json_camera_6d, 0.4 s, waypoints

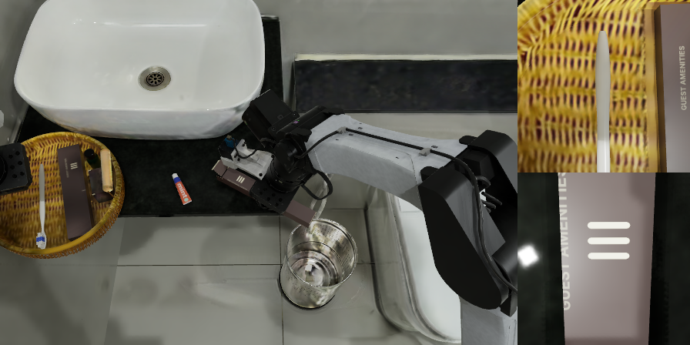R 20 42 758, -21 38 90, 50 -75 43, 42. L -393 13 667, -10 17 98, 96 -22 14, 31. Camera 701, 1 -49 -87
{"right": {"position": [0.020, 0.042, 0.758], "rotation": [-0.839, -0.543, 0.030, 0.500, -0.749, 0.435], "gripper": 0.042}, "left": {"position": [-0.393, 0.013, 0.667], "rotation": [-0.244, -0.959, 0.145, 0.965, -0.224, 0.139], "gripper": 0.031}}

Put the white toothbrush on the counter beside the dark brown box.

{"right": {"position": [0.020, 0.034, 0.743], "rotation": [-0.839, -0.543, 0.030, 0.500, -0.749, 0.435], "gripper": 0.042}, "left": {"position": [-0.393, 0.020, 0.677], "rotation": [-0.247, -0.955, 0.166, 0.965, -0.226, 0.135], "gripper": 0.032}}
